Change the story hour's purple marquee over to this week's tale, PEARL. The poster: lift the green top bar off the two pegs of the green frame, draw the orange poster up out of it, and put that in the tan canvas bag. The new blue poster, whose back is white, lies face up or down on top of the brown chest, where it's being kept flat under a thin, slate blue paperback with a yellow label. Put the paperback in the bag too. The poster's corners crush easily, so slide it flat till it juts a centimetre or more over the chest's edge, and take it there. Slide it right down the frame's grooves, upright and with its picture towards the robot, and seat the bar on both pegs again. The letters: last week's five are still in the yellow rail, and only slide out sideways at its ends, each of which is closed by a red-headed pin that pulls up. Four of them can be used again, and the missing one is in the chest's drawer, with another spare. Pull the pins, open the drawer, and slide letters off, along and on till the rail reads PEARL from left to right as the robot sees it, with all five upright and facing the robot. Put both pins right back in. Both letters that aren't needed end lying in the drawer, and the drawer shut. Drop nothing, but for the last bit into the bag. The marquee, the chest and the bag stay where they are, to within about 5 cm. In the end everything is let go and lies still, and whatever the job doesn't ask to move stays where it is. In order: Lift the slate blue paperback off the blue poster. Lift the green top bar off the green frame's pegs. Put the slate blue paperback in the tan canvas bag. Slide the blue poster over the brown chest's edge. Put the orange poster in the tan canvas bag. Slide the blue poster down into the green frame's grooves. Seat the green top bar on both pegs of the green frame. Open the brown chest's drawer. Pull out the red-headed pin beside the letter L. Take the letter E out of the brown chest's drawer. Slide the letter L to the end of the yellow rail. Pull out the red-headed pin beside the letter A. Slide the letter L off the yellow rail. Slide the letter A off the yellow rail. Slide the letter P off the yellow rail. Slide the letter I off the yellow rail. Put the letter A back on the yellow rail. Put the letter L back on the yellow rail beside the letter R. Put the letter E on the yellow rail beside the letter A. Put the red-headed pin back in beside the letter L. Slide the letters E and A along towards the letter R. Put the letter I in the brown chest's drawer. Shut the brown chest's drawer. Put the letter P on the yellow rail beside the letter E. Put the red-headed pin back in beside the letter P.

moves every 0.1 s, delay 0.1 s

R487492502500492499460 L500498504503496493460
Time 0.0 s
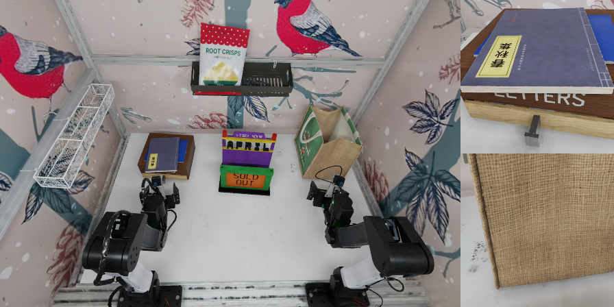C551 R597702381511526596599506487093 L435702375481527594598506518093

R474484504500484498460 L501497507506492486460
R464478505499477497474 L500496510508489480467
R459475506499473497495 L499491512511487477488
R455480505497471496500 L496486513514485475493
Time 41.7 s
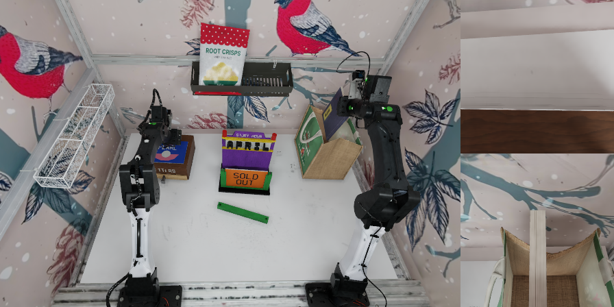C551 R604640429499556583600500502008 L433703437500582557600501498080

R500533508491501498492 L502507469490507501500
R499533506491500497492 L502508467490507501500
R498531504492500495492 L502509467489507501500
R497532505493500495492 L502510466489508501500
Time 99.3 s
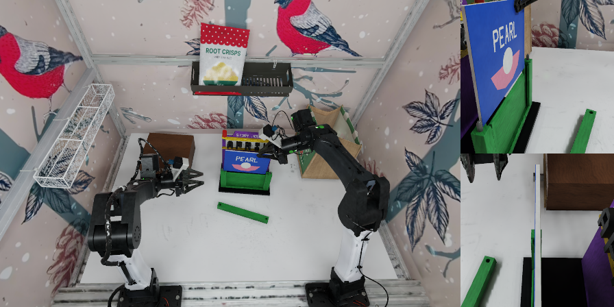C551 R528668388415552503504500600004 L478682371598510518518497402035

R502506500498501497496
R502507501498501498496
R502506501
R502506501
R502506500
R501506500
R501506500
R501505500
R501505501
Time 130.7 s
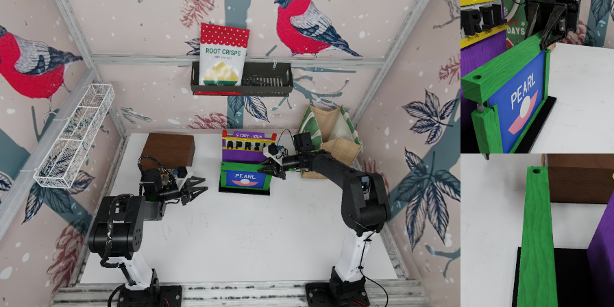C551 R530689388408540505504496600022 L481688369593510535535497406035

R502514500496502496490
R502515500497502496490
R502514500497502495490
R502515500497502495490
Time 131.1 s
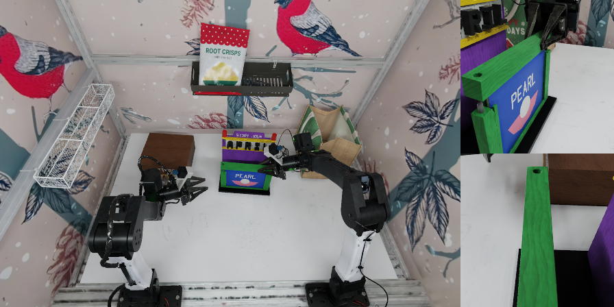C551 R530689388408539505504497600022 L481688369593510535535497406035

R502515500497502495490
R502506501497502496490
R503496502497502496490
R502491502498502496490
R502485501498502497490
R502486501
R501487500
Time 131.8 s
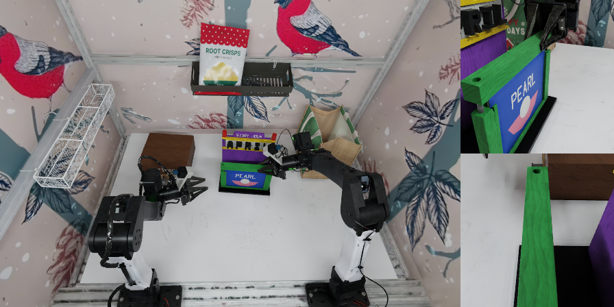C551 R530689388409542505505499600022 L481688369593510535535497406035

R500487500
R499487500
R499490499500500499490
R498493498
R498494498
R498494498
R498494498499501499490
R498495498
R497495497
R497495497
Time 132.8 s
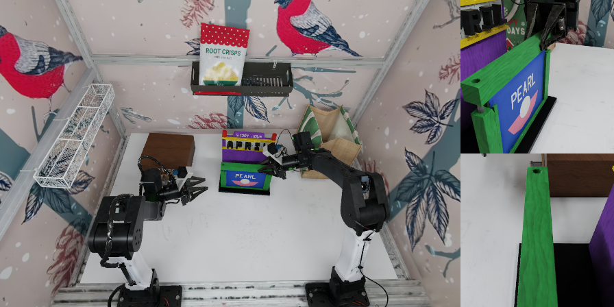C551 R531689388410542505505500600022 L481688369593510535535497406035

R497495497
R498495497
R498495497
R498495498
R498494498
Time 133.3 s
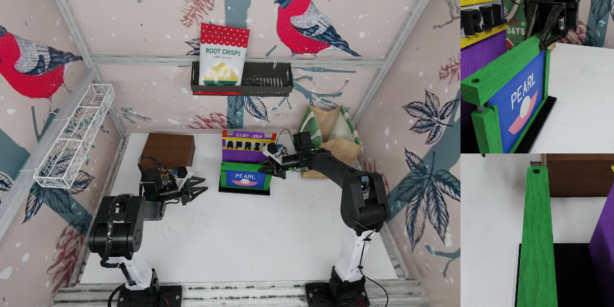C551 R530689388410542505506501600022 L481688369593510535535497406035

R498494498
R499494498
R499494499
R501494500
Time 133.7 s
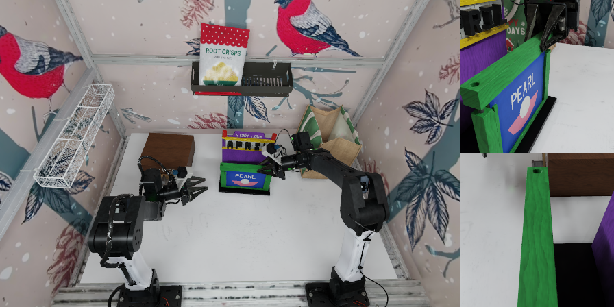C551 R530690388410544504506502600022 L481688369593510535535497406035

R502490502503499503490
R502490502503499503490
R501490502503499503490
R500490501502499503490
R499490501502499503490
R499491500502499503490
R499492500502499503490
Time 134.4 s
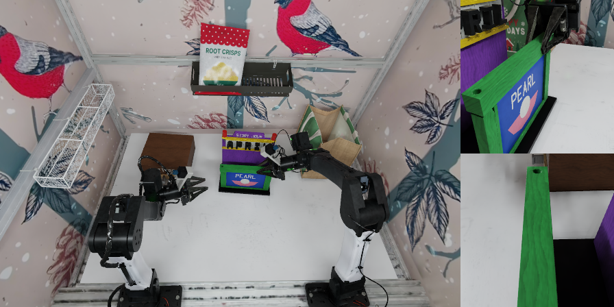C551 R530690387411545504506502600022 L481688369593510535535497406035

R499494500501499502490
R499496501
R500498501
R500498502
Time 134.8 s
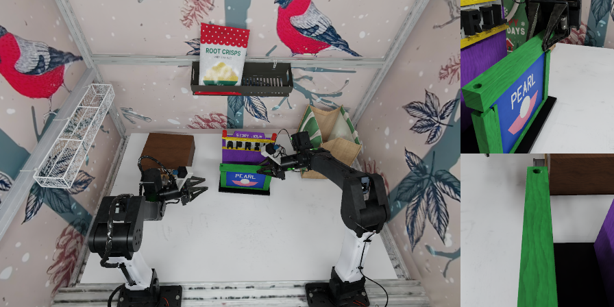C551 R529689387410544504506502600022 L481688369593510535535497406035

R500499502
R500499502
hold
R500502501
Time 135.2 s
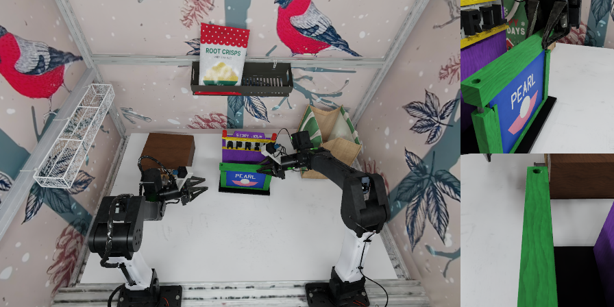C551 R529688387410543504505502600022 L481688369593510535535497406035

R500502501
R501502501
R501502501
R500503500
R500503500
R500503500
R500502500500500500490
R500502501
R500506501
R500509502
R501511502
R501513501
R501515501
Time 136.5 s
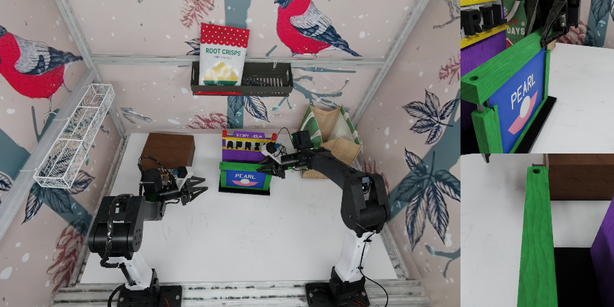C551 R529687388410543505505500600022 L481688369593510535535497406035

R501518500
R501520499
R501522498497500499490
R501522497496500499490
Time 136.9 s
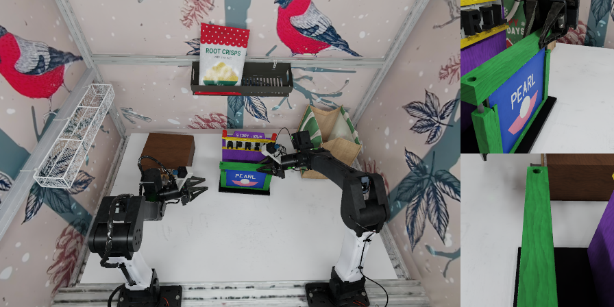C551 R529688388410543505505498600022 L481688369593510535535497406035

R501521496496500499490
R501519497496500499490
R501517497496500499490
R501515497497500499490
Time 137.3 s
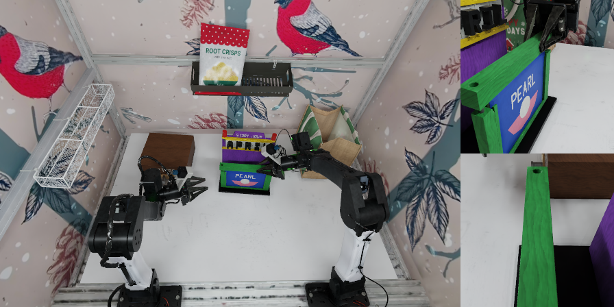C551 R529689388410542505505499600022 L481688369593510535535497406035

R501513497
R501513497
R501513497
R501513497
R501513497
R501513497
R500513497
R500508499
R499502500
hold
